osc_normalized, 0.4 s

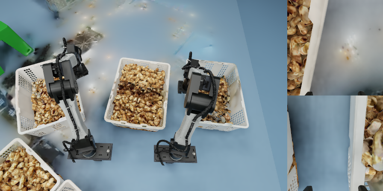R 354 -290 210, 13 -6 -99, -9 -99 5, 48. L 442 353 213, 23 19 -95, 60 -80 -2, 47. Camera -162 -36 1075, 49 -1 -87, 3 -100 2

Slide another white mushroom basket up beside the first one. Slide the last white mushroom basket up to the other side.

[-0.152, -0.080, -0.101, -0.031, 0.043, -0.034, -0.03, 0.350, 0.309, -0.110, 0.087, -0.072, -0.122, -0.03]
